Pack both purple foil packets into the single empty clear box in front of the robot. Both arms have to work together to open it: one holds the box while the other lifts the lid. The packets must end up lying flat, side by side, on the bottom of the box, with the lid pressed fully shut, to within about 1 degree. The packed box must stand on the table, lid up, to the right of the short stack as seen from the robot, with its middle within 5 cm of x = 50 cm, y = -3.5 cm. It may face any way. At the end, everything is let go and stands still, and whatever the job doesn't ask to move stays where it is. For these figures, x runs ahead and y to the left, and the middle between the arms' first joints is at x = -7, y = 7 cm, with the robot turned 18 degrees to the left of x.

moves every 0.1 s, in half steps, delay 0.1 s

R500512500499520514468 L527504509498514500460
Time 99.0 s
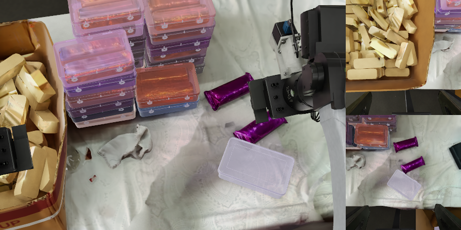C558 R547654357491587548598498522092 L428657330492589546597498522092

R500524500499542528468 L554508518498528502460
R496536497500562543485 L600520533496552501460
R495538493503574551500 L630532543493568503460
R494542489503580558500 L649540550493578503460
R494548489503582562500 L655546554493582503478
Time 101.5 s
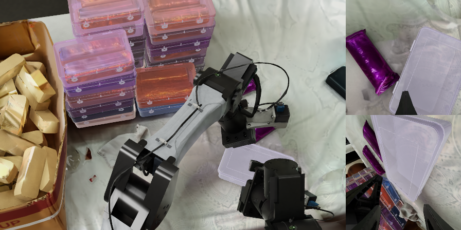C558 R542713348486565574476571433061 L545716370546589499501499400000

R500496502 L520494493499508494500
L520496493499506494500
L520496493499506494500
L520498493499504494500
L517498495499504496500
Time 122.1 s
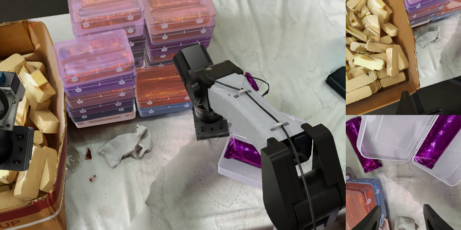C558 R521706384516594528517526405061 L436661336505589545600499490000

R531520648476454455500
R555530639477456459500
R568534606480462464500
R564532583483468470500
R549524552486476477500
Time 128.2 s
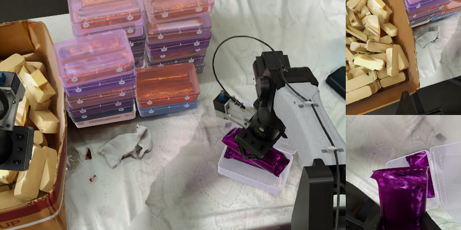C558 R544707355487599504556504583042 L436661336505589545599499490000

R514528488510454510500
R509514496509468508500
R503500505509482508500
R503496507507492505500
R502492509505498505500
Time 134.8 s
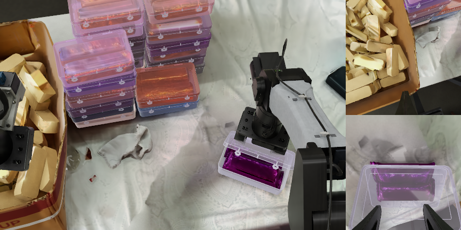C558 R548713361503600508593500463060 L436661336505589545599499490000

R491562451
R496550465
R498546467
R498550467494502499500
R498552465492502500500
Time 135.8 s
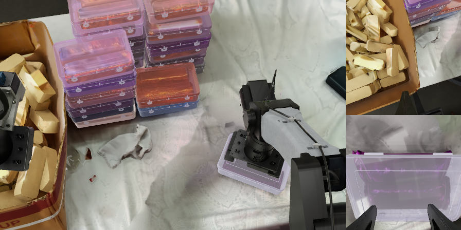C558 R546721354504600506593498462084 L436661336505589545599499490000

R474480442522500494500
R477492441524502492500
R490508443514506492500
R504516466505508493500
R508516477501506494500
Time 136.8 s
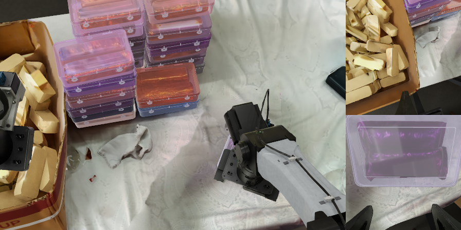C558 R542718344508598518593500462084 L436661336505589545600499490000

R503506493
hold
hold
hold
hold
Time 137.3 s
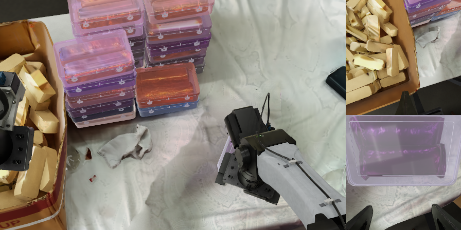C558 R542719343508598518593499462084 L436661336505589545599499490000

R500516500489500504500
R500534500478500508500
R499544504476498508500
R499540514484498509500
R503522527494494509500
R508512532497492507500
R517504538497476506500
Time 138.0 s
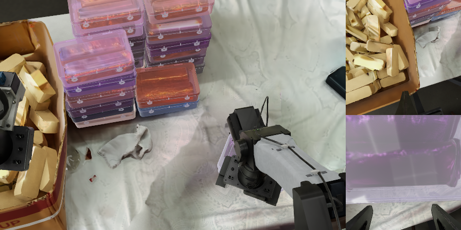C558 R543727344506600507592497462084 L436661336505589545600499490000

R524498547499460506500
R528492558501448506500
R529492564503440505500
R525492572503434505500
R522492575503432505500
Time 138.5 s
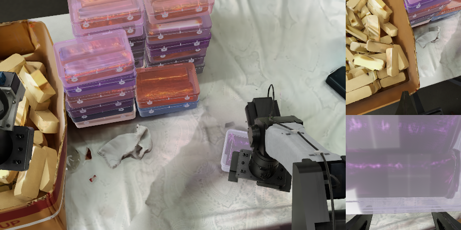C558 R550728351504600506599497485084 L436661336505589545600499490000

R512492590503444505500
R501492602503456507500
R492494608503472507500
R490496608501484506500
R488496606501490506500
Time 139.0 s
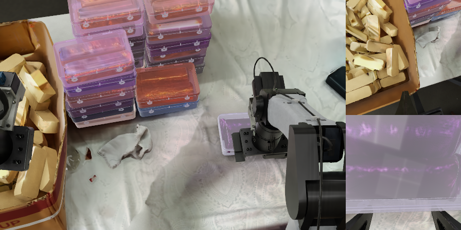C558 R551727367503600507600497509084 L436661336505589545600499490000

R486498607501494506500
R486498605503496507500
R485500603503496507500
R483500588501496506500
R484502576501496506500
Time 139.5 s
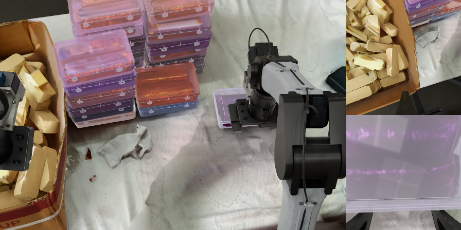C558 R551727386502600507599497510084 L436661336505589545600499490000

R485504558501496506500
R485504546501498506500
R488504530
R488506520
R493494497
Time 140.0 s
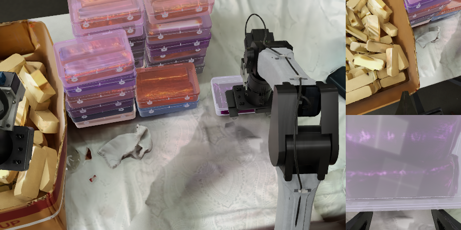C558 R550727395502600508599497510084 L436661336505589545600499490000

R495482475
R496450458509498506500
R497416449521498508500
R498388469537498509500
R497386481545498510500
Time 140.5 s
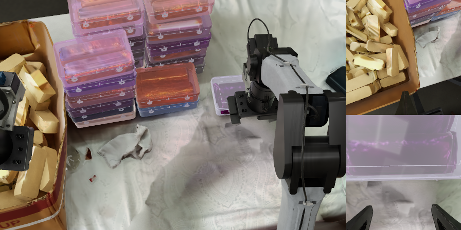C558 R550720387502599512599497510084 L436661336505589545600499490000

R496414489537496509500
R496438489527496509500
R497470495515496507500
R497488495507496507500
R498496498501496506500
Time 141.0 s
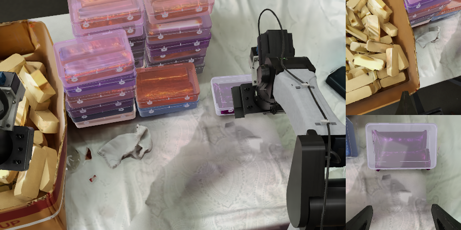C558 R549705386499594535599497510084 L436661336505589545600499490000

R500496498501496506500
R500494500
R502494500
R502494500
R500496500
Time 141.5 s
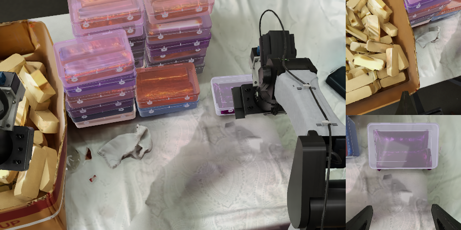C558 R549705386497594535599499511084 L436661336505589545600499490000

R500496500
hold
hold
hold
hold
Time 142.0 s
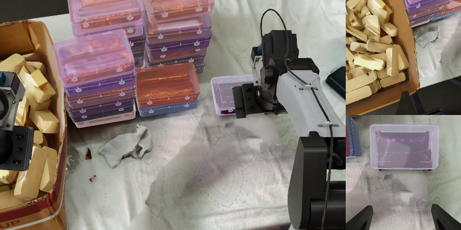C558 R549704386495593536599500512084 L436661336505589545600499490000

hold
hold
hold
hold
hold
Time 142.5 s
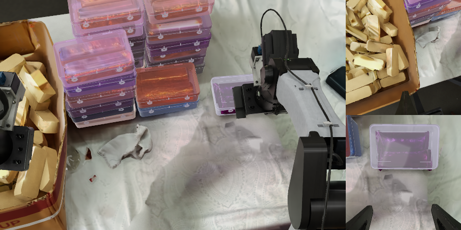C558 R549704386495593536599500512084 L436661336505589545600499490000

hold
hold
hold
hold
hold
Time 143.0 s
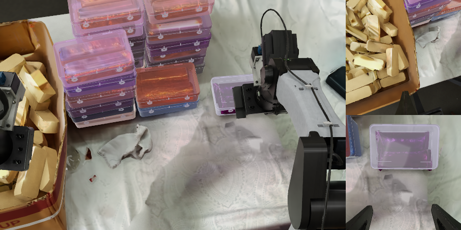C558 R549704386495593536599500512084 L436661336505589545600499490000

done
